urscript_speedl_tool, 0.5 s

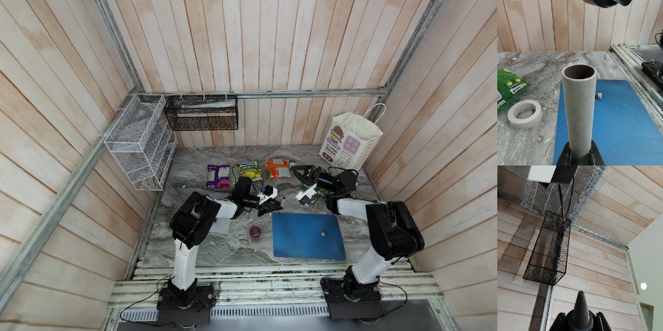R 163 615 496, -93 -18 33, 1 -89 -46, 24. L 120 777 424, 98 17 -12, -12 -4 -99, 13. Camera 905, -1 76 64, 100 2 0

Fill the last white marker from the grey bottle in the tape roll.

speedl(in_tool([0.007, -0.049, -0.039, 0.10, -0.21, 0.56]), a=5) # right
rq_move(255) # right
speedl(in_tool([-0.012, 0.002, 0.002, -0.04, 0.01, -0.01]), a=5) # left
rq_move(255) # left
